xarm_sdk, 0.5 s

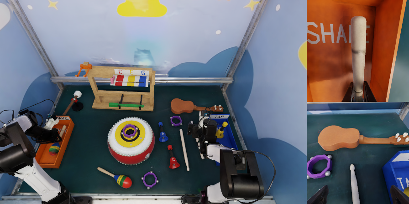R 378 -320 82, 84 -3 -53, -3 -100 1, 95. L 306 444 37, 19 -24 -95, 0 -97 25, 16. Camera -130 -60 893, 64 -1 -77, 0 -100 1
right.set_servo_cartesian([377.7, -320.4, 81.5, 179.4, -57.7, -1.5])
right.set_gripper_position(846)
left.set_servo_cartesian([306.5, 443.9, 36.9, 165.4, -10.8, 2.7])
left.set_gripper_position(144)

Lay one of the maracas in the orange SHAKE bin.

right.set_servo_cartesian([377.7, -320.3, 81.6, 179.4, -57.7, -1.5])
left.set_servo_cartesian([306.1, 440.4, 26.9, 165.0, -9.0, 2.7])
left.set_gripper_position(255)
